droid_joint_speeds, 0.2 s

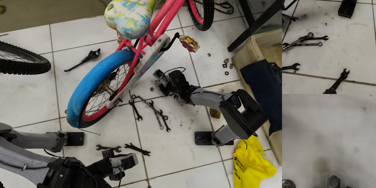R joints 38 105 42 17 -10 -11, 306 -108 14, 42 55 -72, 79 -61 -1, 32. L joints -113 73 66 -40 -31 -30, -47 38 244, 27 -73 -63, -94 -33 -1, 0. Camera 51 1 874, 21 -1 -98, 0 -100 1

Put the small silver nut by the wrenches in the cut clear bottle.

[0.01, 0.10, 0.04, 0.04, 0.02, 0.00, 0.64, 0.00, 0.00, 0.00, 0.00, 0.00, 0.00, 1.00]
